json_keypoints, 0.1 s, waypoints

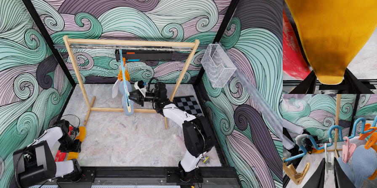R 354 9 302, 11 99 -1, 99 -11 -3, 17. L 133 363 19, -10 0 -99, 0 -100 0, 59. Camera -129 -61 880, 65 0 -76, 0 -100 0
{"right": {"points": [340.7, -109.8, 303.5, 335.4, 11.5, 302.5, 372.3, 7.4, 301.5]}, "left": {"points": [145.7, 363.4, 138.5, 133.2, 323.7, 19.3, 133.2, 402.5, 19.1]}}

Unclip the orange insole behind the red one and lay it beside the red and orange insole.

{"right": {"points": [342.5, -109.7, 302.3, 335.4, 11.6, 302.1, 373.0, 7.9, 300.8]}, "left": {"points": [144.6, 363.1, 140.9, 131.7, 321.9, 22.1, 132.3, 401.4, 21.1]}}
